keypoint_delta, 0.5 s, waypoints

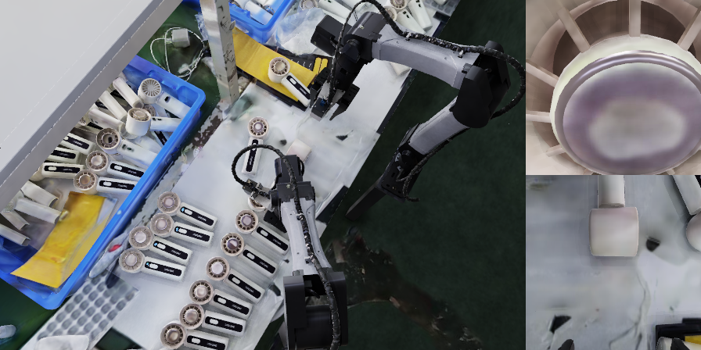R 149 873 446, -30 90 -32, -83 -8 55, 57. L 42 979 200, -11 99 6, 54 1 84, 39. Camera 1015, 0 95 30, 100 0 0

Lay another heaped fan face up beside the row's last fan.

R500500500504500497496500502 L500512500511501518487500480
